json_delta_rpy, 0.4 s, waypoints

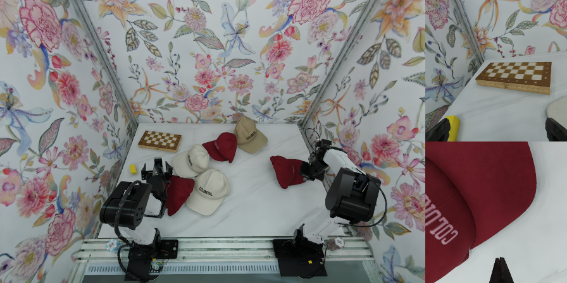R 297 -408 72, 9 1 -100, -45 -89 -5, 0. L 348 336 124, 95 31 -10, 27 -93 -26, 94. Camera -131 59 877, 64 -1 -77, -1 -100 0

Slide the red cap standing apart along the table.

{"right": {"position": {"x": -6.4, "y": -21.3, "z": -11.6}, "rotation": {"roll": -2.5, "pitch": 0.5, "yaw": 2.1}}, "left": {"position": {"x": 0.1, "y": -0.1, "z": 0.1}}}
